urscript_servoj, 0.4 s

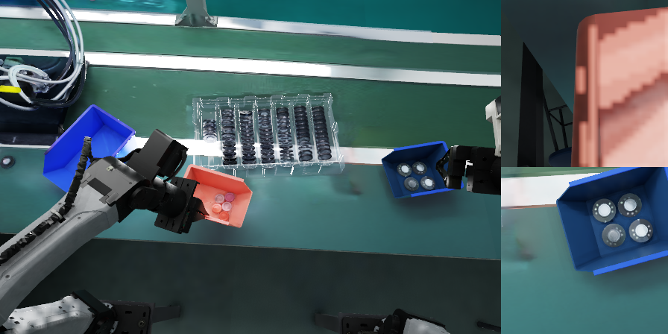R joints -14 78 97 -84 -6 -10, 276 -361 294, 43 0 -90, -4 -100 -1, 93. L joints -30 83 61 -54 26 -107, 215 97 129, -2 -49 -87, 96 -25 12, 3. Camera 55 -9 803, 38 2 -93, 5 -100 0
servoj([-0.2363, 1.3655, 1.6960, -1.4660, -0.0963, -0.1803]) # right
rq_move(0) # right
servoj([-0.5303, 1.4412, 1.0698, -0.9416, 0.4576, -1.8732]) # left
rq_move(248) # left

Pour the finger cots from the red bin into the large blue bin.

servoj([-0.5311, 1.4229, 1.0915, -0.9668, 0.4579, -1.8744]) # left
rq_move(255) # left
